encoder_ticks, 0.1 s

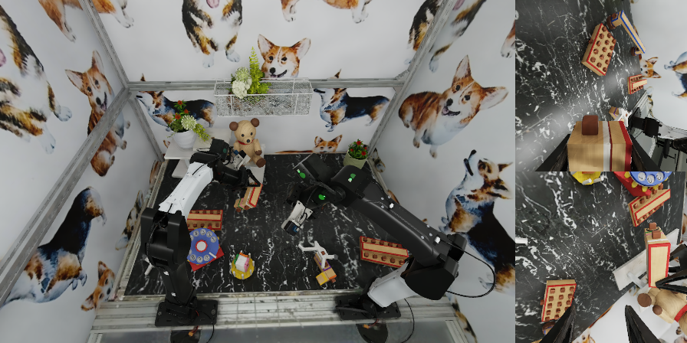R joints 44 87 98 -72 -4 -105, 242 -48 277, 28 39 -88, 42 77 47, 47. L joints -15 104 96 -57 47 -12, 367 74 230, 8 -77 -63, -29 -63 72, 47. Camera -130 71 884, 65 -2 -76, -3 -100 0
2547,3039,3158,1230,1997,856,47,1872,3236,3139,1399,2579,1917,47

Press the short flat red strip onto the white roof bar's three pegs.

2545,3043,3160,1228,1995,863,48,1916,3195,3144,1350,2523,1958,2
